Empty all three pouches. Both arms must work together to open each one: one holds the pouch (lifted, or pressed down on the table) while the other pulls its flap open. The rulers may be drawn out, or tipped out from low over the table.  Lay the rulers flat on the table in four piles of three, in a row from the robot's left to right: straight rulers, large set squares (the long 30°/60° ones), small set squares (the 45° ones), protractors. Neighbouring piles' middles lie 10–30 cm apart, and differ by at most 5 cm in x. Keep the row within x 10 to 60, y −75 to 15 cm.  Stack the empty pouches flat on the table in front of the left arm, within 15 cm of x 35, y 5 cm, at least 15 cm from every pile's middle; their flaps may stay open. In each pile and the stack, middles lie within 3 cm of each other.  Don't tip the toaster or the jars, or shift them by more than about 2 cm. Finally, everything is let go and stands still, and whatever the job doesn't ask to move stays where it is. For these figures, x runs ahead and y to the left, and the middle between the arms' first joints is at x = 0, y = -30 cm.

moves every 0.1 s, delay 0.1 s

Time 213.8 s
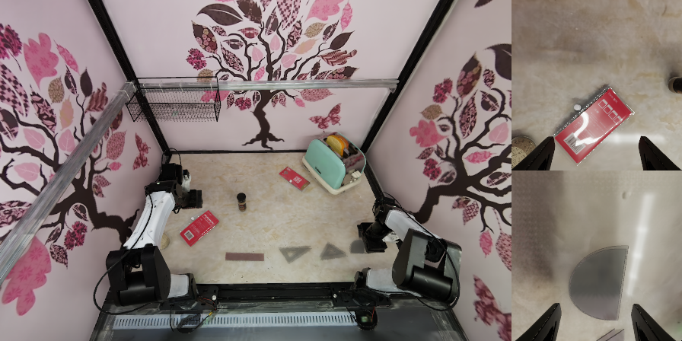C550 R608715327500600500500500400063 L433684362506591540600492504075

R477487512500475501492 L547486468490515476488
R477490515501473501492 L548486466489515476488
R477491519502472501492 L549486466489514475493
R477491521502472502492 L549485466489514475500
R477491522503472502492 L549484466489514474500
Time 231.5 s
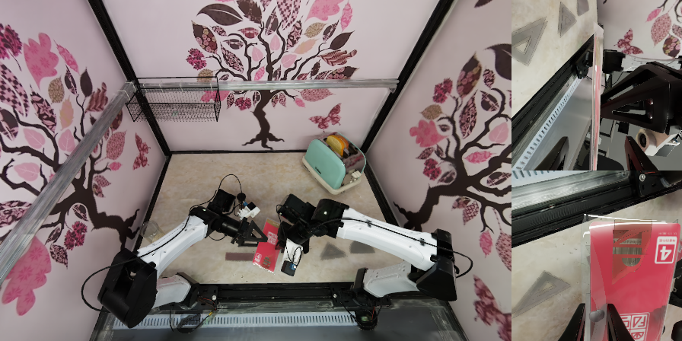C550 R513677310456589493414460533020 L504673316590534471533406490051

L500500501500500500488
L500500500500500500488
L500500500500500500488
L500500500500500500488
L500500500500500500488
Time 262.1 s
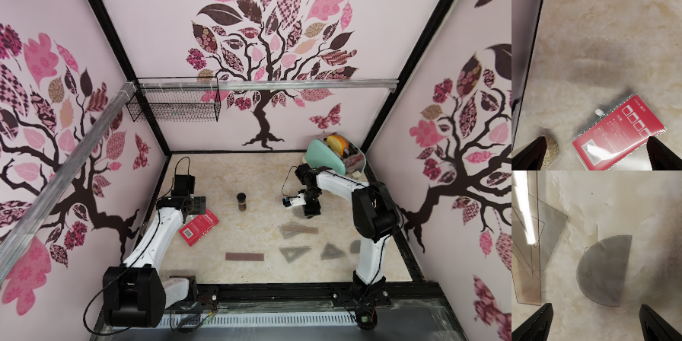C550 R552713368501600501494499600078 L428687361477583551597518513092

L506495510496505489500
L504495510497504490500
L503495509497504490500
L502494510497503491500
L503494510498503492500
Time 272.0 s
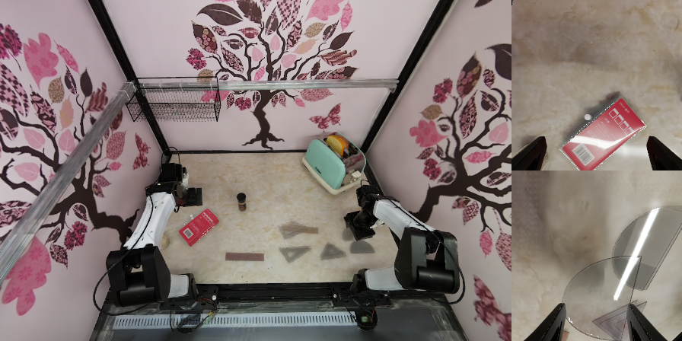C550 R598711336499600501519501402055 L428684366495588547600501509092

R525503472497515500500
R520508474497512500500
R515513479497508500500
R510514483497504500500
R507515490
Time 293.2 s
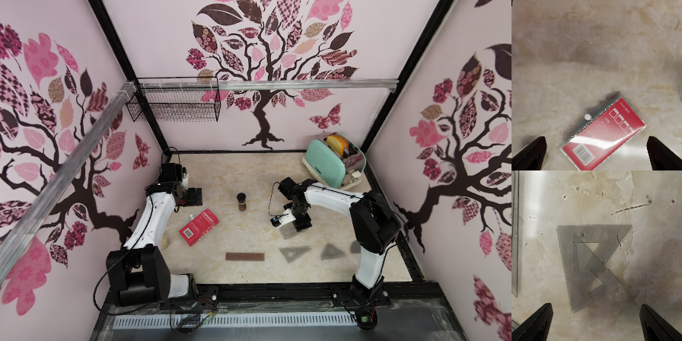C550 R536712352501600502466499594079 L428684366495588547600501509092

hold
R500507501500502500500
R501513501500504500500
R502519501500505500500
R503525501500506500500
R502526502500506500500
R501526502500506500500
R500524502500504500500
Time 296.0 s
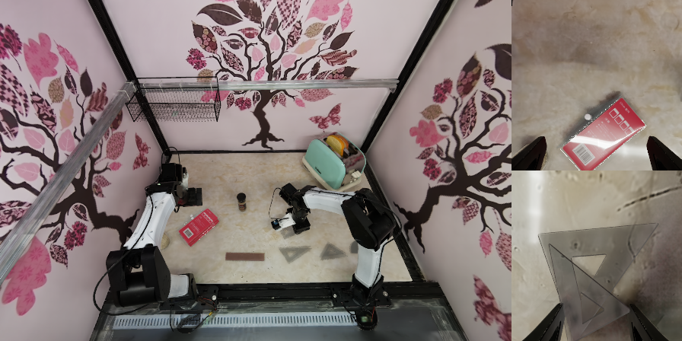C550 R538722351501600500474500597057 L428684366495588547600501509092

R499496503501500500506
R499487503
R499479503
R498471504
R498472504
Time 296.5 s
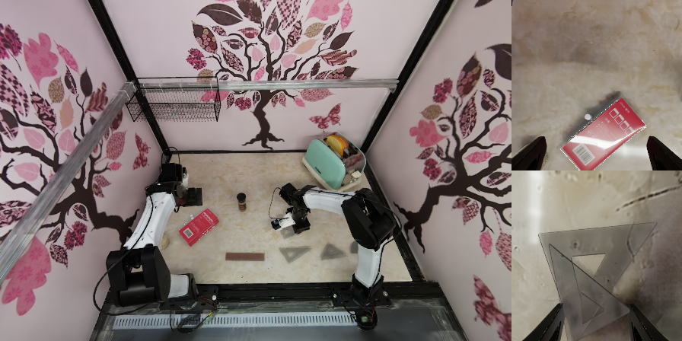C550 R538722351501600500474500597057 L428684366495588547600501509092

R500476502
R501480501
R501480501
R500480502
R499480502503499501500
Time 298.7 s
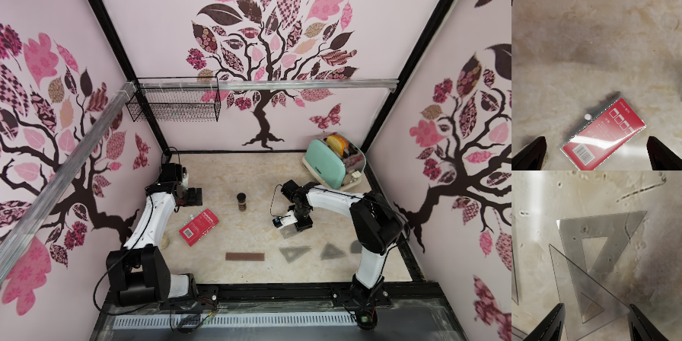C550 R541716349501600501475500597057 L428684366495588547600501509092

R536492477501505501500
R535493477501505501500
R536496475500504500500
R536497474500504500500
R536497473500503500500
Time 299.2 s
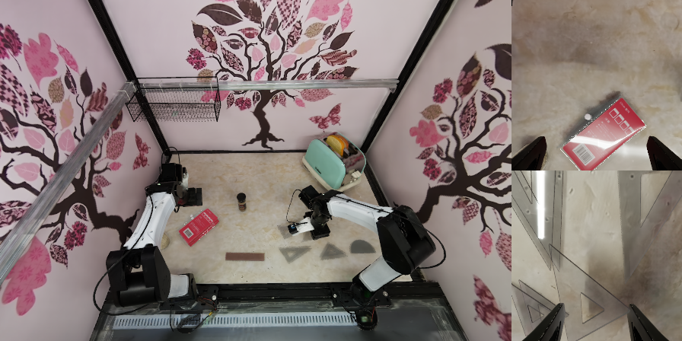C550 R555713340501600502481498598057 L428684366495588547600501509092

R537497472499503500500
R537497471498503499500
R526499477497502499500
R521506478497501499500
R519512480496500499500
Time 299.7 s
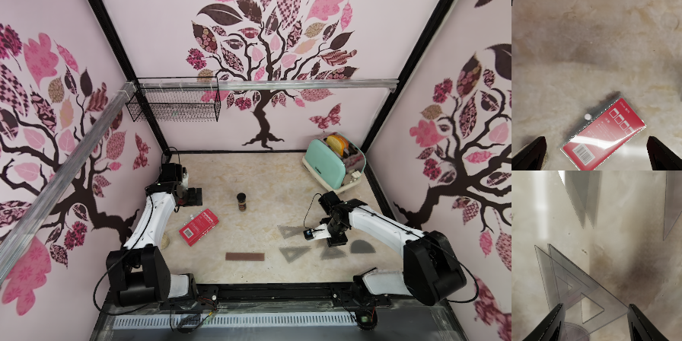C550 R568711333500600505487495599057 L428684366495588547600501509092

R519514480497501499500
R512514488
R505514495
R502514498
R501514500
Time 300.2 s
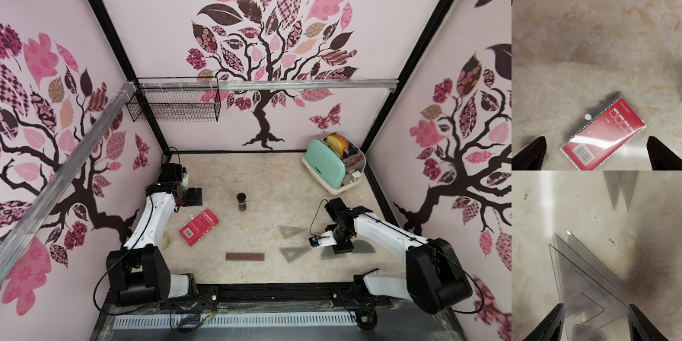C550 R573715328501600502487498599057 L428684366495588547600501509092

R501511499
R501511498
R501511497
R502513496
R502513496
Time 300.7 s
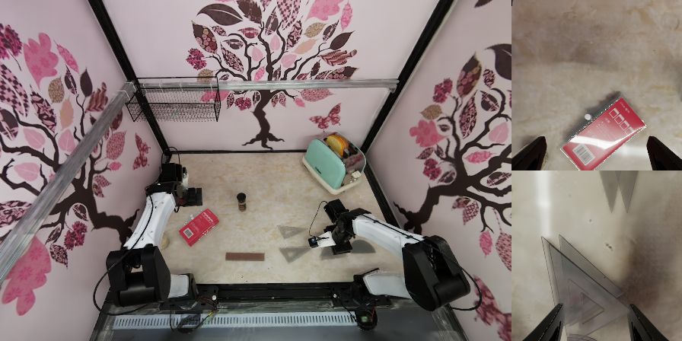C550 R573718328501600504487497599057 L428684366495588547600501509092

R502510497
R501507497
R502505497498501500514
R502505496498501500514
R502504495498501500509
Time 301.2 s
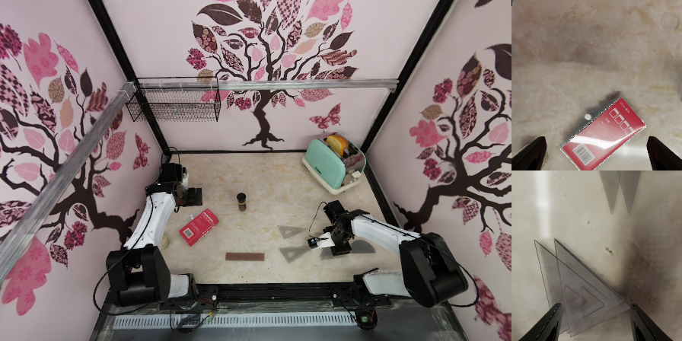C550 R573720329501600504487497599066 L428684366495588547600501509092

R501504495
R501503495
R501502497
hold
hold
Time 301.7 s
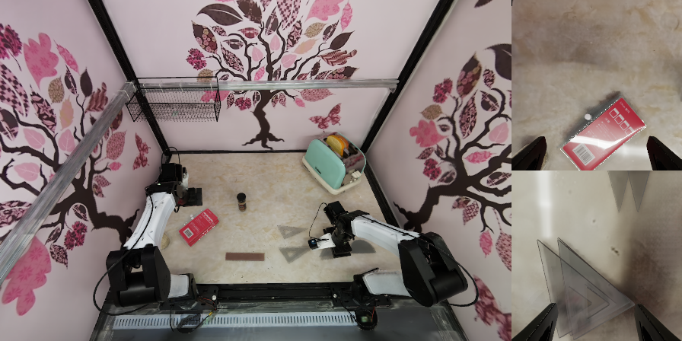C550 R573721328501600503487498599070 L428684366495588547600501509092

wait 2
R499493499
R499485499
R492472502499500500512
R483461507501501500512
R471467513501502501506
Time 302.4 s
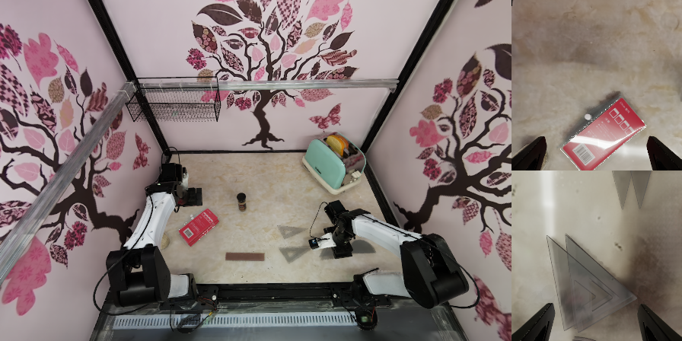C550 R574719327501600501488499599076 L428684366495588547600501509092

R463481510500504500500
R465493507498505499500
R464497509498507499500
R461495514500508500500
R461494517501507501500
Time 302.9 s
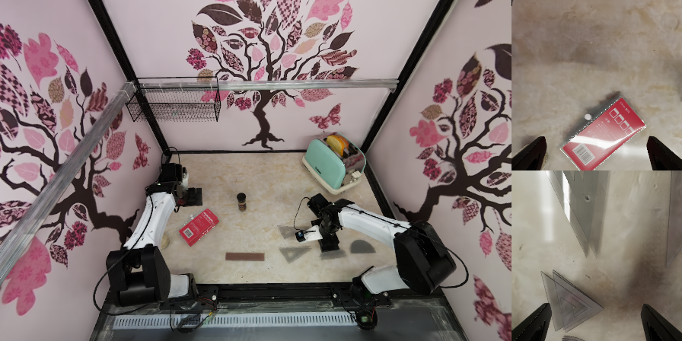C550 R559713332502600501488499599081 L428684366495588547600501509092

R459494518502509501500
R458495518502512501500
R459495517502513501500
R461495516502513501500
R465495514502512501500
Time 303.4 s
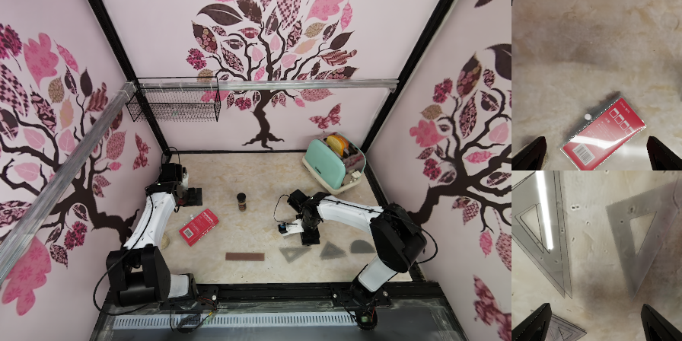C550 R545713338502600501496500600081 L428684366495588547600501509092

R469496512501511501500
R474496510501510501500
R479496507500508500500
R482495505500506500500
R484495504500505500500
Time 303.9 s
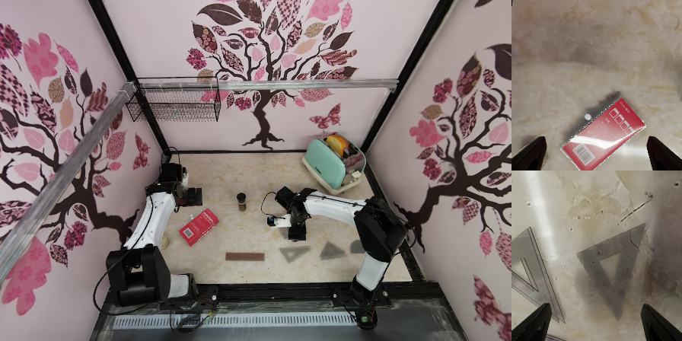C550 R534713343501600502508498600081 L428684366495588547600501509092

R486496503500504500500
R487496503500504500500
R487496503500503500500
R487495504501503500500
R489495503
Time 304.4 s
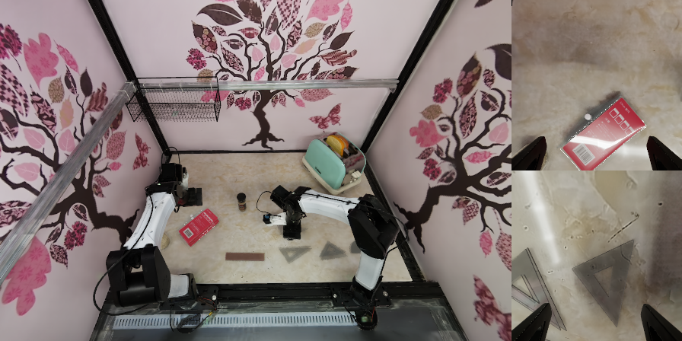C550 R530713345501600501513499599081 L428684366495588547600501509092

R491496502
R494496501
R495496501
R495496501
R495496501
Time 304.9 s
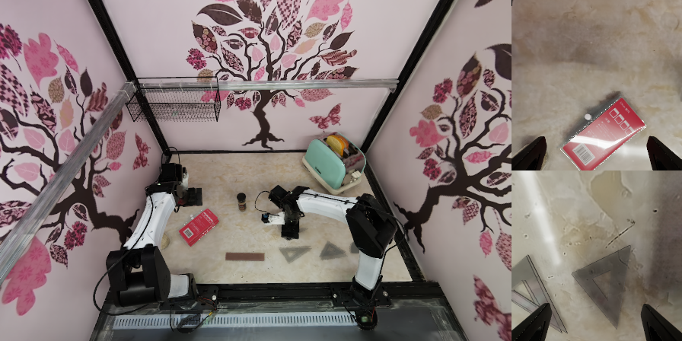C550 R529713345501600501515498599081 L428684366495588547600501509092

R496496501
R498498501
hold
hold
hold
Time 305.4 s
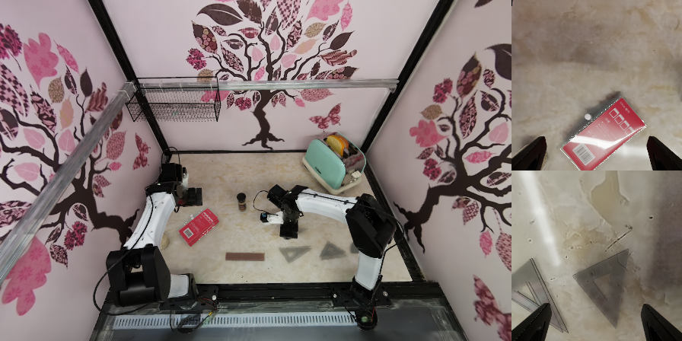C550 R528712345501600502515498599081 L428684366495588547600501509092

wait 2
R499506501
R498512501
R498518501
R497522501500499501500
R499523500
R499522499
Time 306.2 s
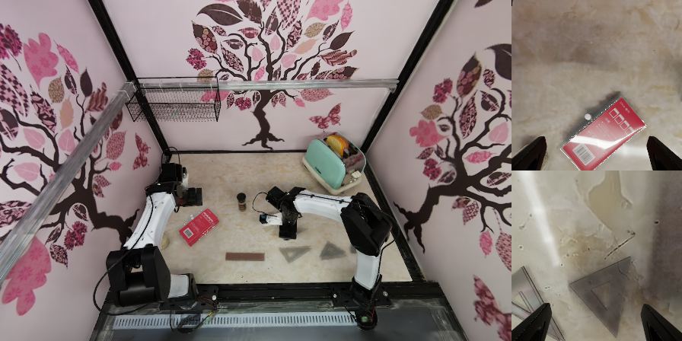C550 R527716346502600501515498599081 L428684366495588547600501509092

R499518499
R499514499
R499513499
R500513499
R501511498
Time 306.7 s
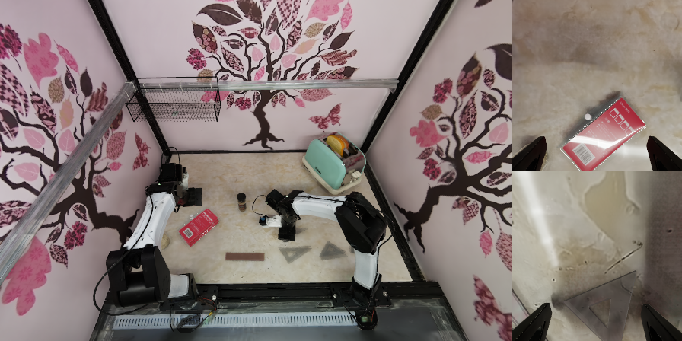C550 R527721346502600502515498599081 L428684366495588547600501509092

R501509497
R501506497
R502506497
R502506497500499500495
R502506497499499500495
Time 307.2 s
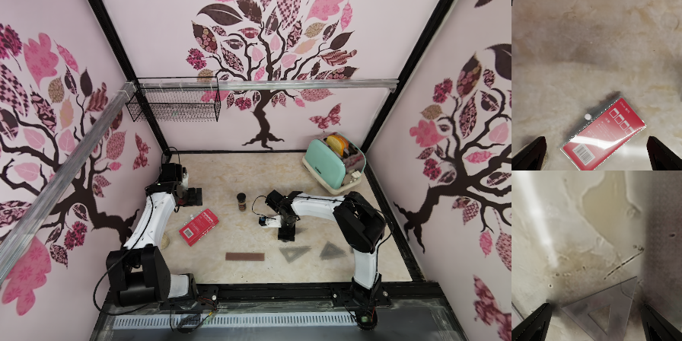C550 R526722346501600502515498599081 L428684366495588547600501509092

R502504497500499500492
R502504498500499500492
R502504499500499500492
R502504499500500500492
R503504499500500500492
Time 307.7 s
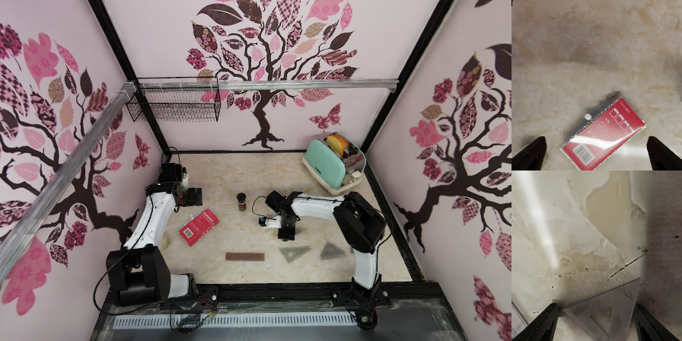C550 R526722346501600502514498599069 L428684366495588547600501509092

R503504499500500500492
R503504499500500499492
R503504499500500499492
R503504499500500499492
R503504499500500499495
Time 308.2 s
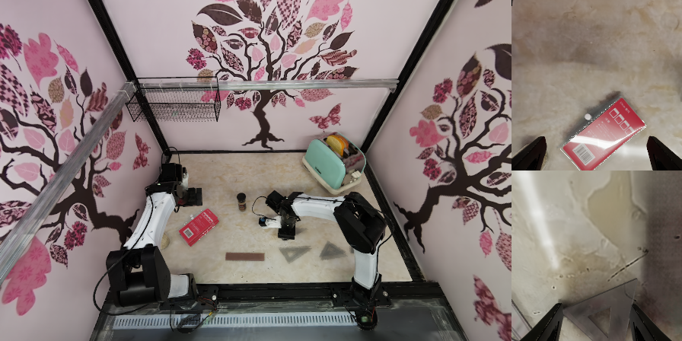C550 R526722346500600502514498599060 L428684366495588547600501509092

R503504499500500499506
R503496499
R503487499
R503479499
R503471499
R502471500
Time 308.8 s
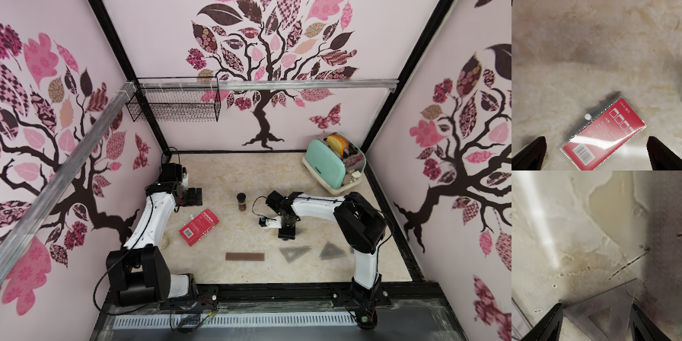C550 R526722345501600502514498599060 L428684366495588547600501509092

R499473503
R498478504
R498482503
R497483504
R496483505502500502500
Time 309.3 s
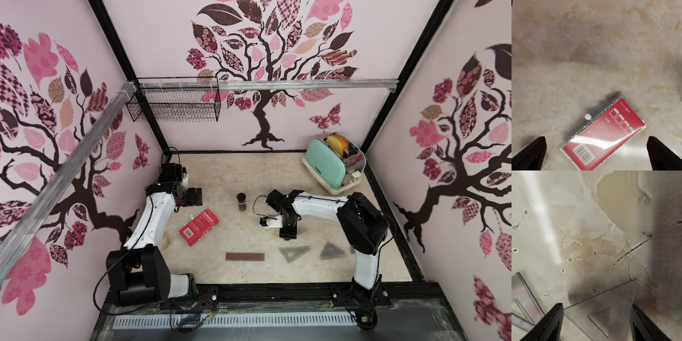C550 R528719344503600500514500599060 L428684366495588547600501509092

R496485505502500502500
R498490503
R501496500
R502500499
hold
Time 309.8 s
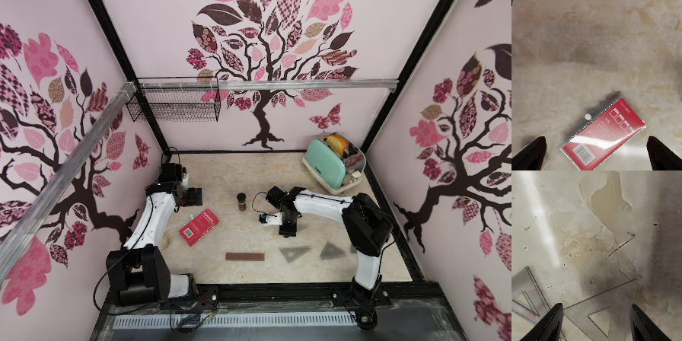C550 R527715345501600502514498599060 L428684366495588547600501509092

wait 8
R500500490500498500500
R501498479500496500500
R503495466500494500500
R502493457500493501500
R502492457501494501500
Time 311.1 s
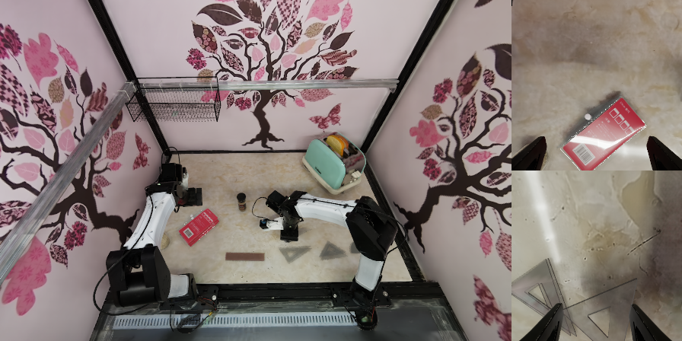C550 R527714338502600501509499600060 L428684366495588547600501509092

R502496471
R503504476500499500500
R504510479499500499500
R504512478
R500513485
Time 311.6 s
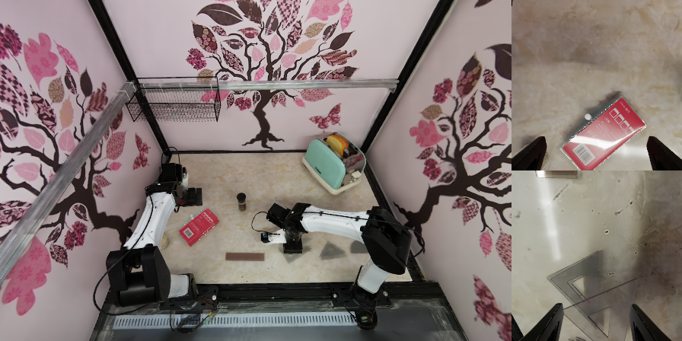C550 R528712327501600502502498600060 L428684366495588547600501509092

R498513493
R499514498
R499514499
R499512499
R500513498
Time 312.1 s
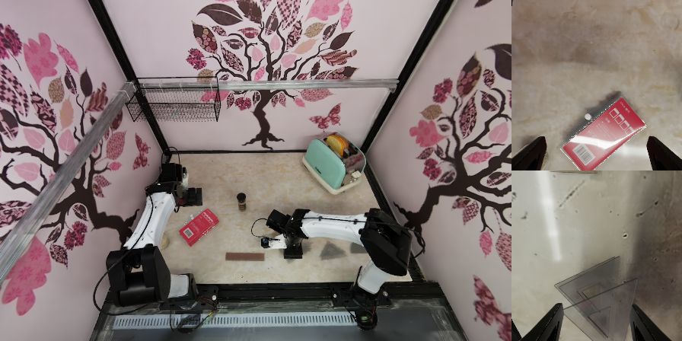C550 R528716324501600502502498600060 L428684366495588547600501509092

R500514498
R502516497
R502517497
R502515496
R502512496
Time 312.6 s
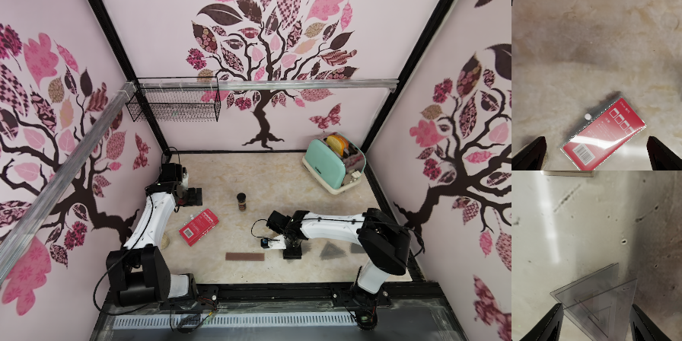C550 R527718324500600503502497600060 L428684366495588547600501509092

R502510497499501499514
R503509496499500499514
R503509496498500498509
R503508496
R502507497
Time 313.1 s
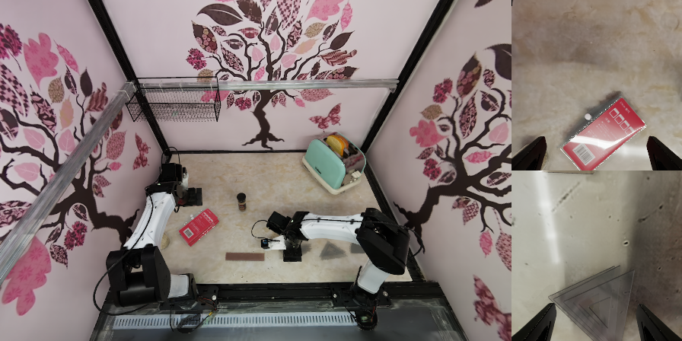C550 R527719324500600503502497600073 L428684366495588547600501509092

R501505497
R500503498
hold
hold
hold
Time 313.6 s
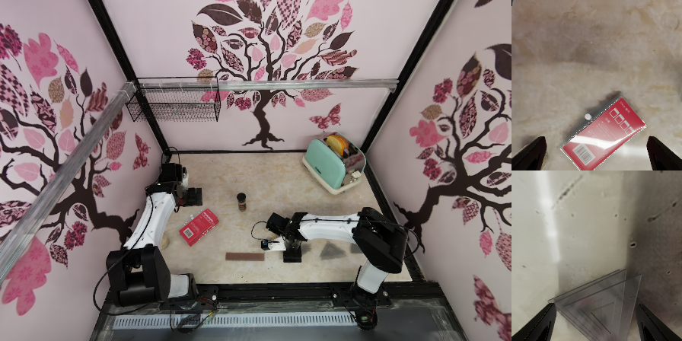C550 R528721324501600502501498600073 L428684366495588547600501509092

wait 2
R500491499
R500482499
R509467503501503501519
R515452508502505503519
R525450513503508505510
R534457516503511505500
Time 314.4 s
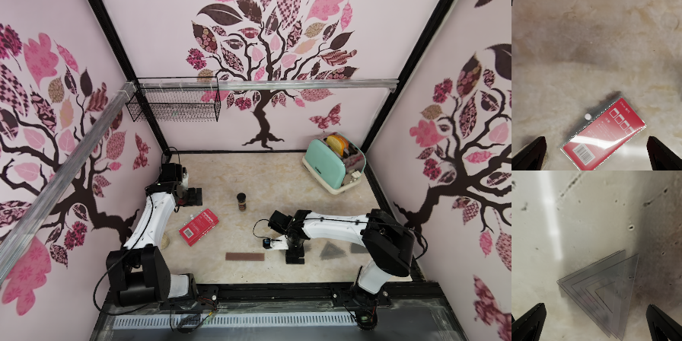C550 R530714324501600502504498600091 L428684366495588547600501509092

R541468514502511503500
R543475511501509502500
R544478508501508501500
R543478509501508502500
R542477509502508503500
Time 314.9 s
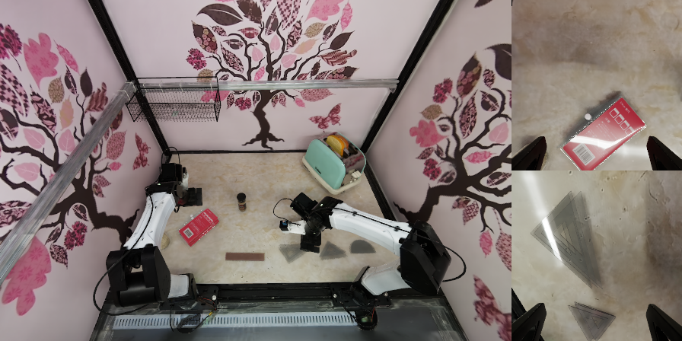C550 R545702332495600507523494597091 L428684366495588547600501509092

R542477509502508503500
R541478507502507503500
R540478507501508503500
R539477508500509504500
R538475510501510505500
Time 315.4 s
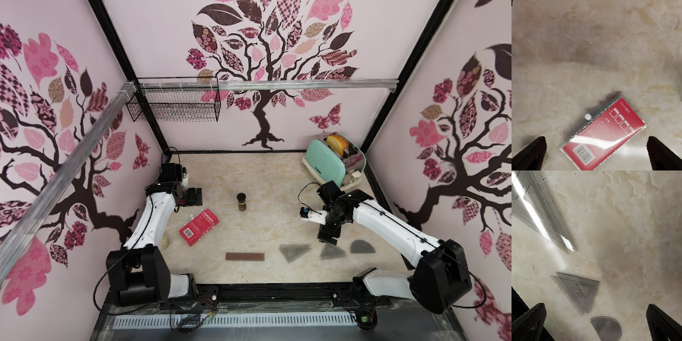C550 R563695337493599510540493592091 L428684366495588547600501509092

R536471513502510506500
R535470512503510507500
R535470512503510507500
R533472510503510507500
R529475509502508506500
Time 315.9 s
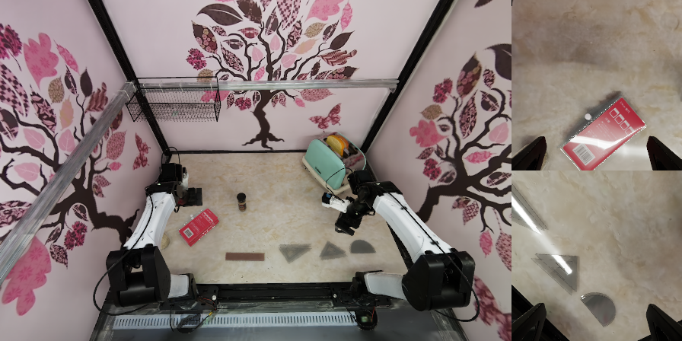C550 R578688343489599513557496582091 L428684366495588547600501509092

R523479507501506505500
R519482506501505504500
R515484504501504504500
R512485503502503503500
R510487503502502503500
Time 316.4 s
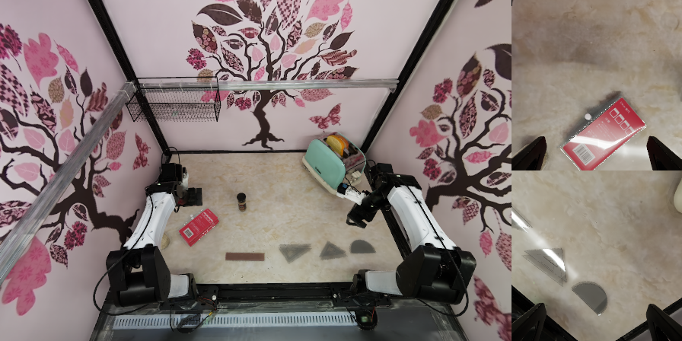C550 R590682347486598516568498573091 L428684366495588547600501509092

R508488502502502502500
R508488503501502502500
R507488503
R508488503502502502500
R507489502502502502500
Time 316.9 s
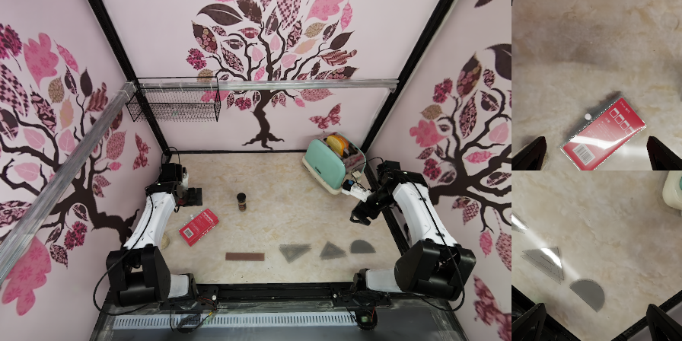C550 R593680348485597516571499570091 L428684366495588547600501509092

R505490501
R503491501
R501491501
R501492500
R501492500
R501492500
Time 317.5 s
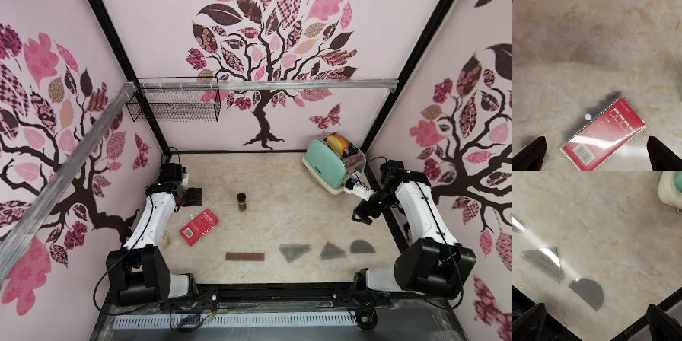C550 R595679348484597517573500569091 L428684366495588547600501509092

R501493500
R500495500
R500497499
R500498500
hold
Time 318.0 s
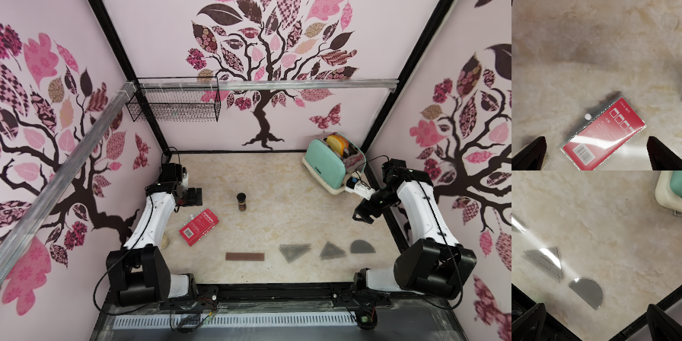C550 R595678348483597517572500569091 L428684366495588547600501509092

hold
hold
hold
hold
hold
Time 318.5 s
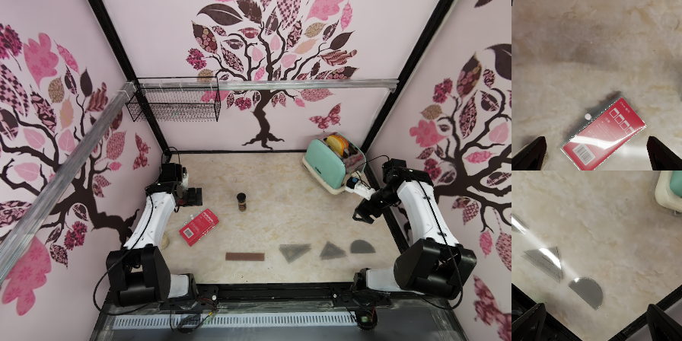C550 R595678348483597518572500569091 L428684366495588547600501509092

hold
hold
hold
hold
hold
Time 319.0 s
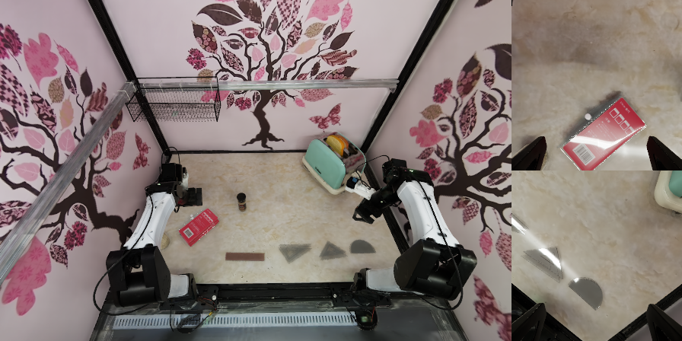C550 R595677348483597518572500569091 L428684366495588547600501509092

hold
hold
hold
